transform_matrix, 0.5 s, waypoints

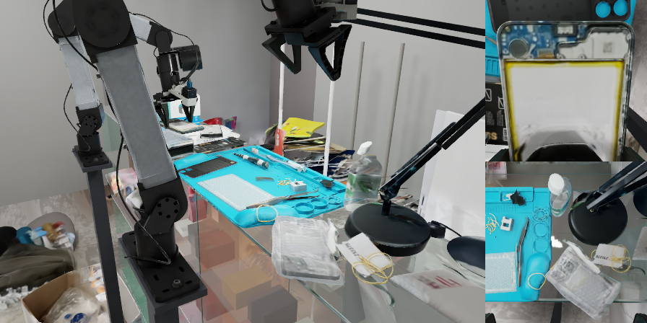R 274 -356 306, 45 1 -89, 0 -100 -1, 92. L 239 189 109, 4 -24 -97, -99 -15 0, 76. Camera -141 -825 371, 48 81 -34, 86 -51 0
right matrix: 0.894 -0.002 0.448 0.274 -0.005 -1.000 0.006 -0.356 0.448 -0.008 -0.894 0.306; gripper: 0.092
left matrix: 0.142 -0.989 0.040 0.239 -0.958 -0.148 -0.245 0.189 0.248 -0.003 -0.969 0.109; gripper: 0.076

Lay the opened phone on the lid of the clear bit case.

left matrix: 0.112 -0.994 0.009 0.233 -0.963 -0.111 -0.247 0.245 0.247 0.018 -0.969 0.091; gripper: 0.060
